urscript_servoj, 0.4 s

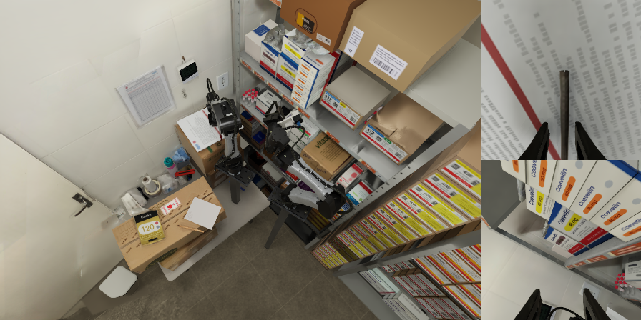R joints 77 50 50 12 52 51, 187 70 448, 90 42 13, 31 -40 -86, 43. L joints 52 96 48 -32 2 9, 186 401 34, 13 12 -98, 69 -73 0, 28. Camera -493 -194 1407, 37 24 -90, 55 -84 0
servoj([1.3473, 0.8777, 0.8681, 0.2152, 0.9049, 0.8927]) # right
rq_move(137) # right
servoj([0.9157, 1.6787, 0.8442, -0.5581, 0.0290, 0.1559]) # left
rq_move(178) # left

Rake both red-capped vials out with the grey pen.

rq_move(141) # right
servoj([0.9121, 1.6794, 0.8431, -0.5599, 0.0236, 0.1537]) # left
rq_move(255) # left
